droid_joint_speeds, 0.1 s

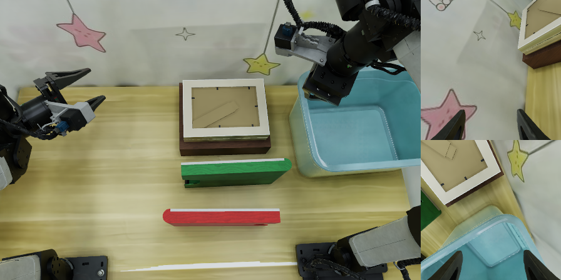R joints 14 99 106 -86 0 -48, 334 -230 231, 18 5 -98, 87 -48 14, 70. L joints 7 85 34 31 59 73, 367 213 174, 59 -78 -18, -54 -23 -81, 60. Camera 57 6 721, 32 -5 -95, -5 -100 3

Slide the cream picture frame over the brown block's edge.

[0.15, 0.19, 0.11, -0.03, 0.06, -0.27, 0.25, -0.11, 0.55, -0.01, 0.72, 0.34, 0.40, 0.37]
